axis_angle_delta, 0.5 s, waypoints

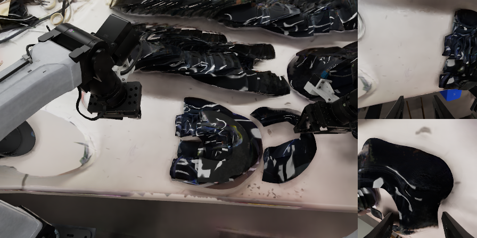R 333 -295 41, -10 38 -92, 21 -89 -40, 67. L 281 144 133, 2 -20 -98, 3 -98 20, 40. Camera 18 13 723, 41 3 -91, 11 -99 2

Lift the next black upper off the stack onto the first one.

right position: -0.4 3.1 4.7; rotation: -0.71 -0.26 0.66 2.1
left position: 0.0 0.0 0.0; rotation: 0.36 0.82 0.44 0.1
